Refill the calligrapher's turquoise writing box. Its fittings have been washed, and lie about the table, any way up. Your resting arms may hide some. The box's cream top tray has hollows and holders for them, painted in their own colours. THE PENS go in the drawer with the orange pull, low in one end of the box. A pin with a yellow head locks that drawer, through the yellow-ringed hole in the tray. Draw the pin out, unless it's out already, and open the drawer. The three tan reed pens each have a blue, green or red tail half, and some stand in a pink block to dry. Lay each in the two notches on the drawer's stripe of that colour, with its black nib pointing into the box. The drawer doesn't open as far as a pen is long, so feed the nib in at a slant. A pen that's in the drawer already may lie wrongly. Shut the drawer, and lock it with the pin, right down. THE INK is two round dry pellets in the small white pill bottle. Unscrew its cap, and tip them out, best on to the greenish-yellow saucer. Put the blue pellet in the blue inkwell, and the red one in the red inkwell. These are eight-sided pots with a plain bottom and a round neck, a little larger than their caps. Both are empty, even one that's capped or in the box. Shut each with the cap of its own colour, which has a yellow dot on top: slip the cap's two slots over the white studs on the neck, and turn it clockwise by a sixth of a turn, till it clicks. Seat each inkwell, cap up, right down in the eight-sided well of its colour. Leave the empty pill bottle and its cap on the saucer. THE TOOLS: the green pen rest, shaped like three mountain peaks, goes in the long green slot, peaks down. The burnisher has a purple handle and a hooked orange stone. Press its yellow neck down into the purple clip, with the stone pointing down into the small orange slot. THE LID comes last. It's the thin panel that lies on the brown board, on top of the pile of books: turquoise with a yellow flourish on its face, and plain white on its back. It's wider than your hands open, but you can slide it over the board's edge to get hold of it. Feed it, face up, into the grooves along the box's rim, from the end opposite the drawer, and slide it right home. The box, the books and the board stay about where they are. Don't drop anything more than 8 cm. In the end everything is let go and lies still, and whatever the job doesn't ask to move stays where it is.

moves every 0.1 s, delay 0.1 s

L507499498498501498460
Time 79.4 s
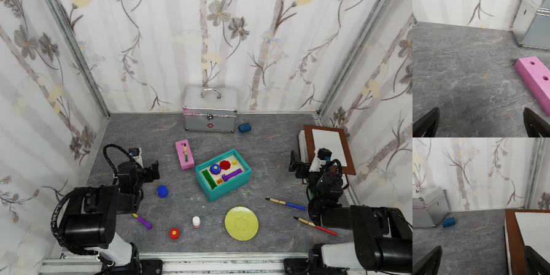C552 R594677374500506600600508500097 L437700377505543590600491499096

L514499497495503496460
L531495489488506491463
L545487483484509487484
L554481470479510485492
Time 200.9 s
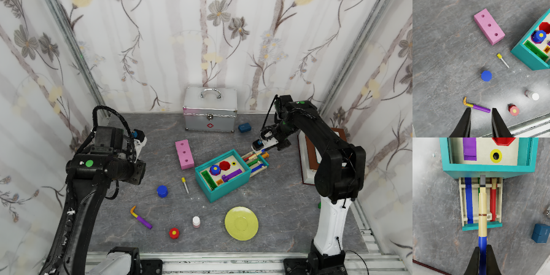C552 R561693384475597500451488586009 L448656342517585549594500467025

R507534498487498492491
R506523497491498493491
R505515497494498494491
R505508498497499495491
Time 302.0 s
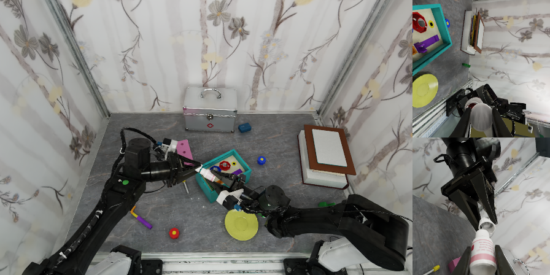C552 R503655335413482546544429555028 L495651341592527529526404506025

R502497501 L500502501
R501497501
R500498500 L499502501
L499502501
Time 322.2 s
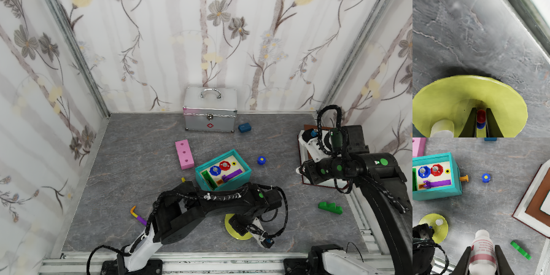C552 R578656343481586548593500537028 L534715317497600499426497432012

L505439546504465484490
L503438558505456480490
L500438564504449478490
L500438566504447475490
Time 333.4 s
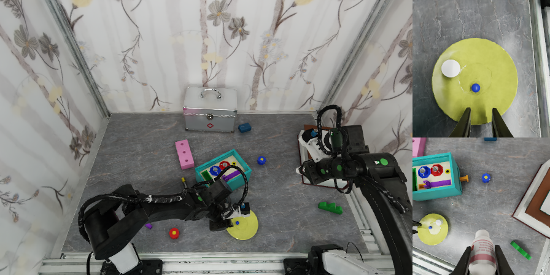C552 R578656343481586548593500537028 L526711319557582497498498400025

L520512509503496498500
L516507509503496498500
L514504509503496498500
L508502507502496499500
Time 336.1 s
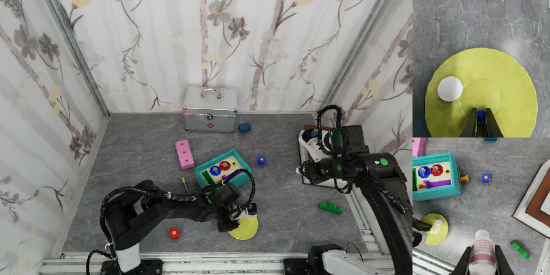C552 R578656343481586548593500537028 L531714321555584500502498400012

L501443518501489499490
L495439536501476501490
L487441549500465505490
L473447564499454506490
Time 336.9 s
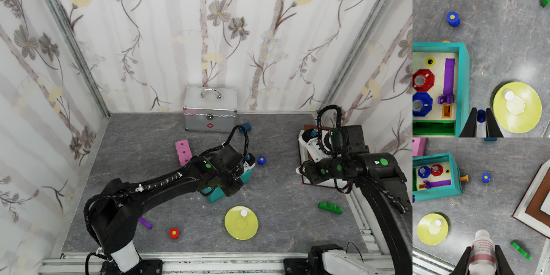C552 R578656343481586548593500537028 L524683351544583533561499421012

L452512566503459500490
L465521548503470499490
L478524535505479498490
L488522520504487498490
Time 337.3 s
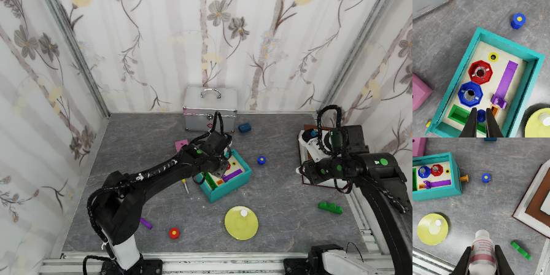C552 R578656343481586548593500537028 L511688366530584545583499445012

L493518514504492499490
L497508511505495498490
L497502511505496498490
L496501509504496499490
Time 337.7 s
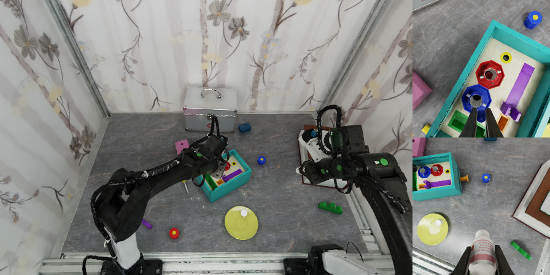C552 R578656343481586548593500537028 L511692368530584546585499448012

L496500509504496500490
L495501508503496500490
L495501507503496500490
L495502506502497500490
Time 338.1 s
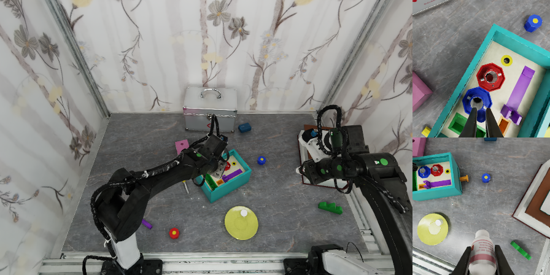C552 R578656343481586548593500537028 L511692369529583548586499449012

L496502504
L498501502
hold
hold
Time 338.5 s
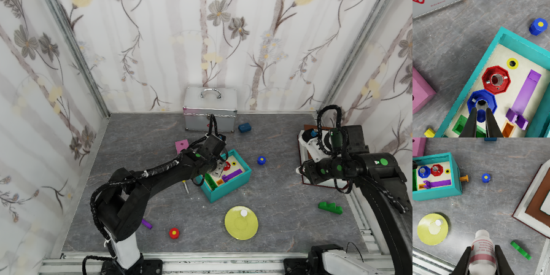C552 R578656343481586548593500537028 L510692370528582550587500451012

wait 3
L501504499
L502507500501500500490
L503509500
L503508500
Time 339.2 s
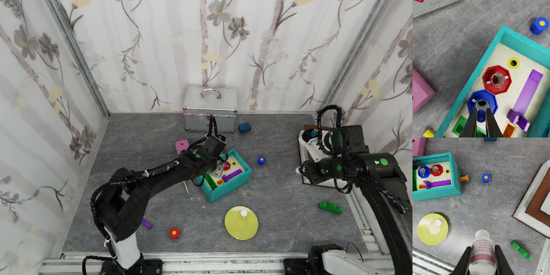C552 R578656343481586548593500537028 L509694370528582550587501451012

L503506502
L503505503502499499490
L503504502
L502503501
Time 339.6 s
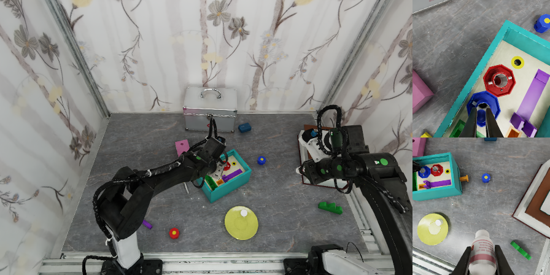C552 R578656343481586548593500537028 L509697370527582551588501452012

L502500501
L502499501
L502499500
hold
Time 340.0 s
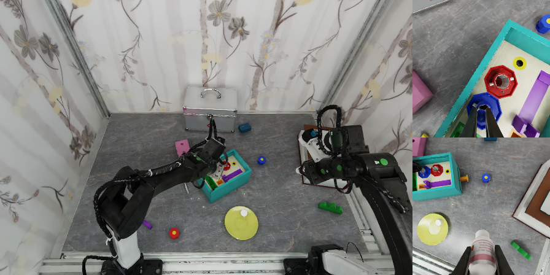C552 R578656343481586548593500537028 L509697371527581551588501452012

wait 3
L502500498
L504500496
L504500496
L504500496
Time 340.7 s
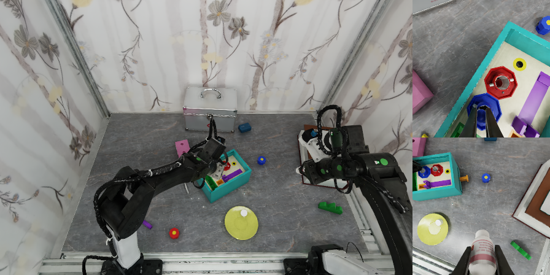C552 R578656343481586548593500537028 L510697370527581552588501452012

L502500497
hold
hold
hold
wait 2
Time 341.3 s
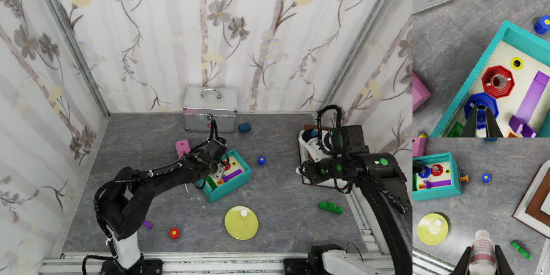C552 R578656343481586548593500537028 L510697370527581552588501452012

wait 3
L500500500500500500520
L500500500500500500520
L499500500500500500516
hold
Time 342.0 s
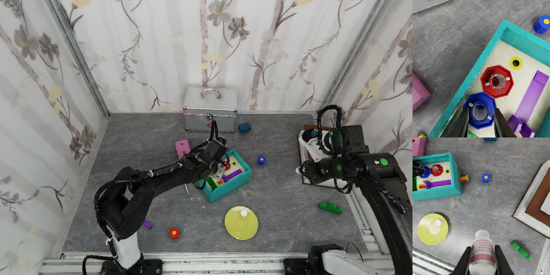C552 R578656343481586548593500537028 L510697370527581552588501452030

hold
hold
R495504501498498499490 L499494498
R491508502497495499490 L497490496
R478519503494488496490 L491479489499499499500
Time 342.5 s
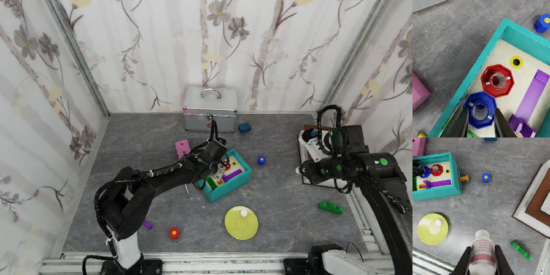C552 R576657343480587545592500539028 L510697369527582551588501452030

R467528503491482494490 L485467482
R451541498488473490490 L470454476495496495500
R443550495487468487490 L457448473491495492500
R440556485487464485490 L443450466484492489500
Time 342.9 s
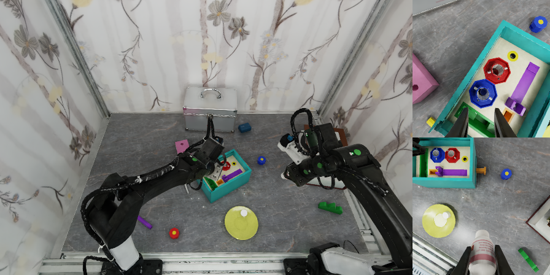C552 R562667342477593529579501561028 L505686364529581551589497454030

R441557478489463484490 L432455459478490487500
R446556468491463482490 L432460448477490486500
R450556462492463482490 L437461441477491485500
R461555459494465482490 L438463447486495491500
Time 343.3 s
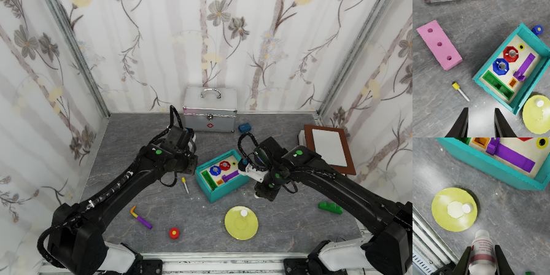C552 R541686331486599507547501588028 L481671355533584543593480470030

R470554460495468483490 L435465456494499498500
R484546470497477487490 L432467468503504510500
R492538481499484491490 L429468476510508519500
R499526491500492494490 L444474480509511520500
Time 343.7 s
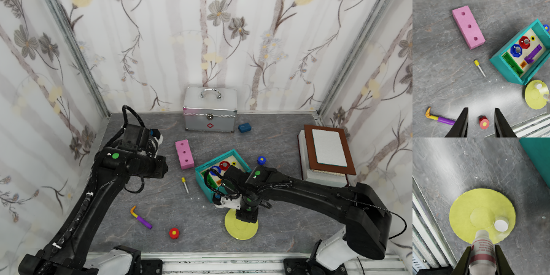C552 R532703319498600499519502598028 L456660346524585546596486476030

R502518496501495496490 L457481483507510519500
R503510498501497496490 L478488488504509513500
R504507497500497496490 L490492491503507507500
R505505497500498496490 L497492494502505503500
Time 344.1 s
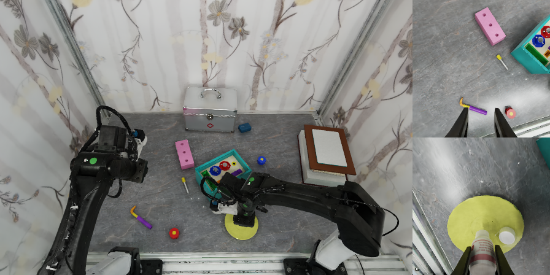C552 R531705319498600500517500599028 L448658343517586547595498470030

R506505497499498496490 L498491496502503502500
R507504496499498496490 L499491496502502501500
R507504496499498496490 L499491497502502500500
R507504496499498496490 L499492498
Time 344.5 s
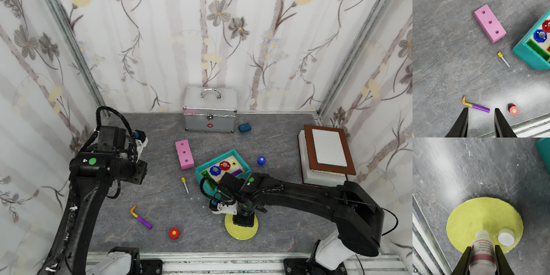C552 R531705319498600501516500599028 L448657342516587547595500468030

R507503496499499496490 L500494498
R505502497499499497490 L502497499
R504501498 L503499500
R502500499 L502500500
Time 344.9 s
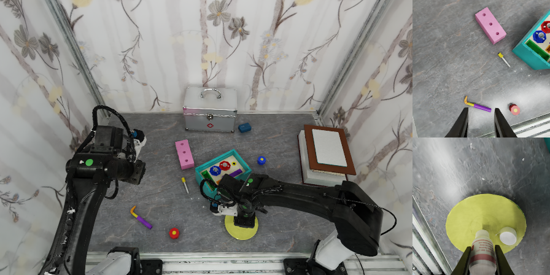C552 R532706319501600500515500599028 L447656342516586548595500467030

hold
hold
hold
hold
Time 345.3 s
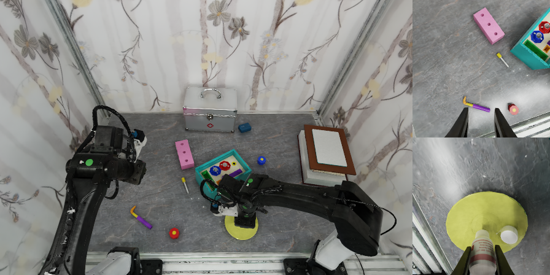C552 R532706318502600500515500599028 L448656342517586548594500467030

hold
R499504499
R499507499
R499508499
R497509500
R495508501501501501490
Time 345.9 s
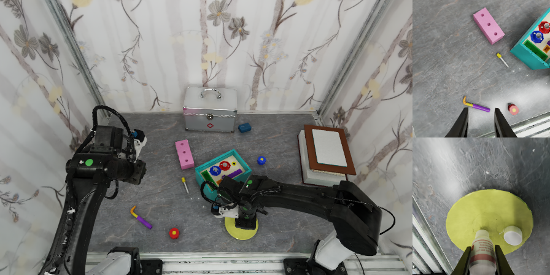C552 R533708317504600499514501599028 L448656342517586548594500467030

R494507501
R494507502
R494507503502502502490
R495505503503502502490
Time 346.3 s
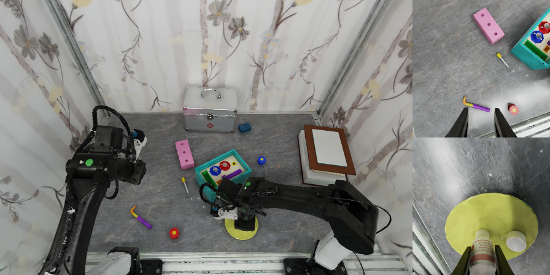C552 R533710317504600499514501599028 L448656342517586548594500467030

R495503503502502502490
R496503503502502502490
R496503502
R496503503
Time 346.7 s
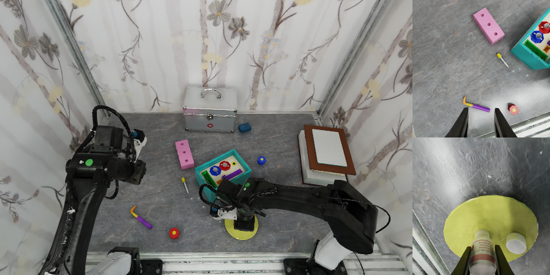C552 R533711317504600500514500599028 L448656342517586548594500467030

R496501502
R497501502
R498501502
R498501502
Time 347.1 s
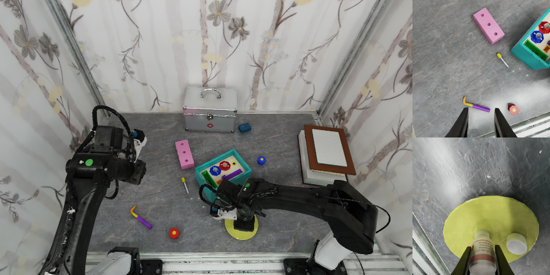C552 R533711317504600500515500599028 L448656342517586548594500467030

R498501502
R498501502
R498501502
R498501502
R498501501
R498501501
R498501501
R498501502
R498501501501500501514
R498501501501500501512
R498501501501500501510
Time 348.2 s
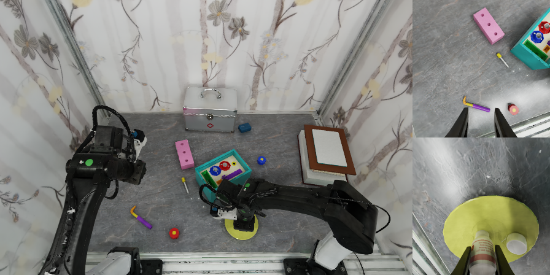C552 R532712318502600501516499599039 L448656342517586548594500467030

hold
R502498499
R502498498
R502495498
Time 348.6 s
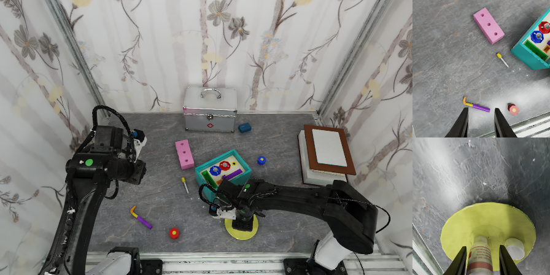C552 R531712318501600502516498599039 L448656342517586548594500467030

R502492498
R501482499
R499473501
R501462505499500501500
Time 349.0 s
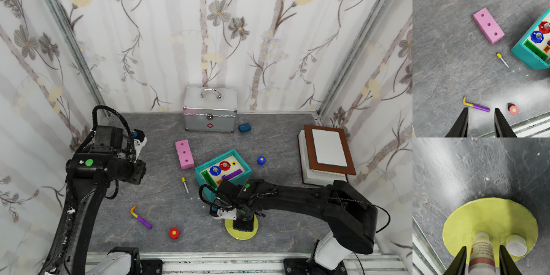C552 R532710318503600500515499599039 L448656342517586548594500467030

R505454508498501501500
R521451519494504502523
R535451529491507503523
R553454536486509506513
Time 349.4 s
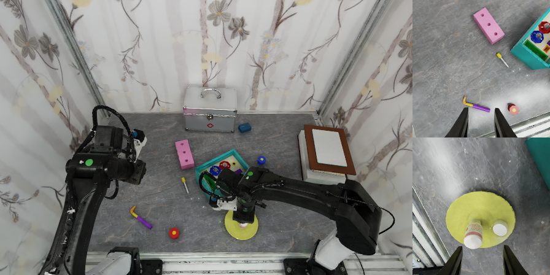C552 R534698325501600498522501598061 L448656342517586548594500467030

R562456535484508509500
R564459530485508513500
R561462526488507516500
R544479530494507516500
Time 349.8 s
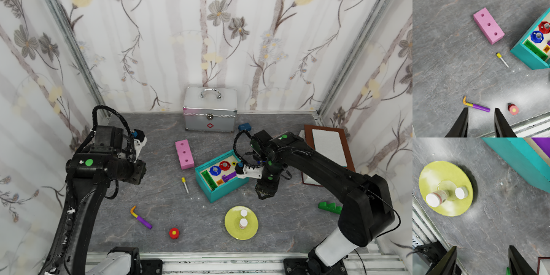C552 R556686342491599489539514591061 L448656342517586548594500467030

R529495538500507514500
R511517553506509511500
R500530567511512509500
R496535581517515508500
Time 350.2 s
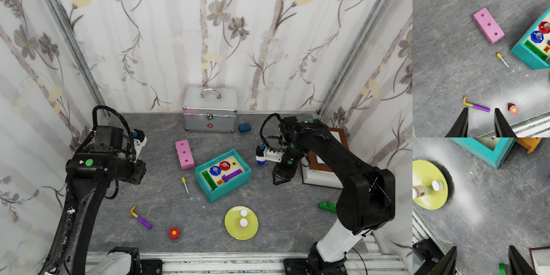C552 R566690355482598490549517586061 L448656342517586548594500467030

R496536590521518507500
R499529586522519507500
R501523579522518507500
R501512562519514506500
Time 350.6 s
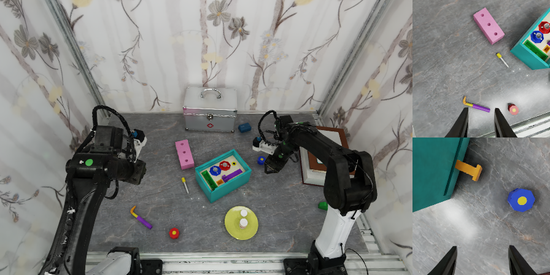C552 R565704376479598507562508578061 L448656342517586548594500467030

R501505548515511505500
R501499532511507504500
R501496521507504503500
R502495515505502502500
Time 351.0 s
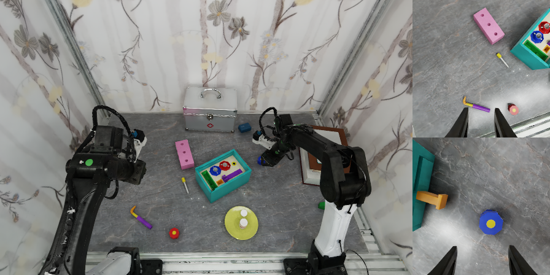C552 R565707385478596518568502574061 L448656342517586548594500467030

R502496511503502502500
R502496510503501502500
R502496510503501502500
R502495509503501502500
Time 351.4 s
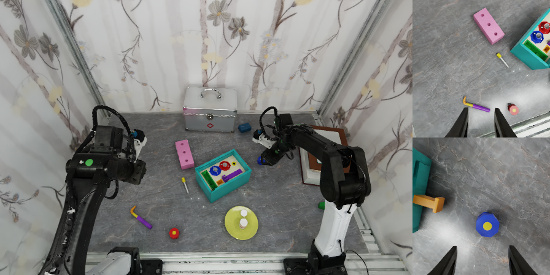C552 R566707386478595519568501573061 L448656342517586548594500467030

R500496506
R498498502
R497500500
R498500499
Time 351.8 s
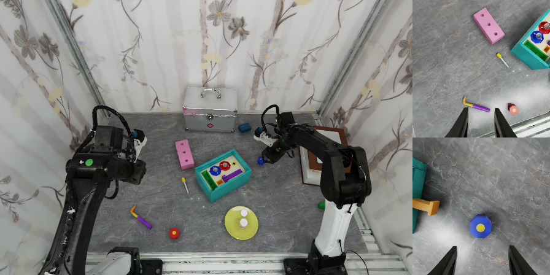C552 R566706388477595522569500573061 L448656342517586548594500467030

hold
hold
hold
hold
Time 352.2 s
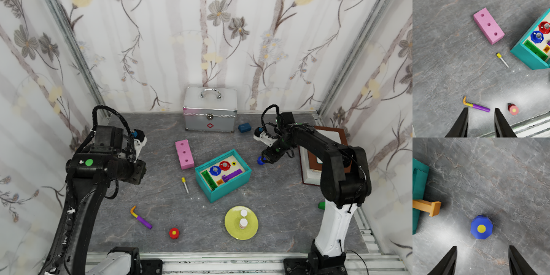C552 R566706388476595522569501573061 L448656342517586548594500467030

R496512501501505500500
R492523504502509499500
R492530504501508499500
R493533502499506498500
R497524504500503498500
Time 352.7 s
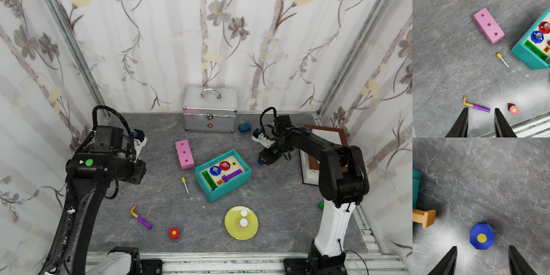C552 R563712389476594523573502568061 L448656342517586548594500467030

R501516504502503498500
R502509502502502497500
R503507499501501497500
R503506498500501497500
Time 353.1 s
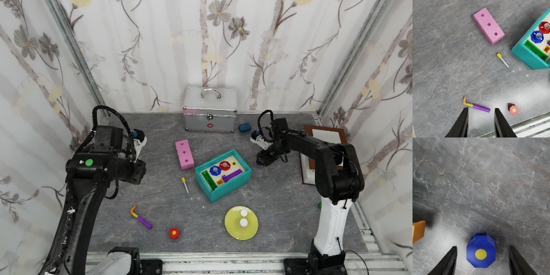C552 R563715391476594526574501567061 L448656342517586548594500467030

R502506496499500497500
R502507496499500497500
R502507496499500497500
R502507495
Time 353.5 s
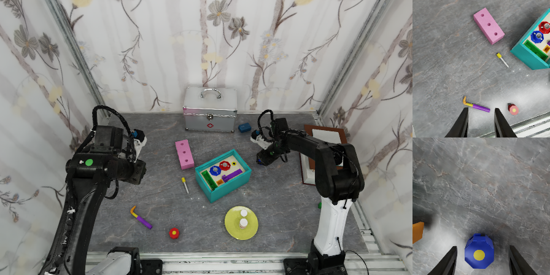C552 R563715391477594526575500567061 L448656342517586548594500467030

R501505496
R501502498
hold
hold
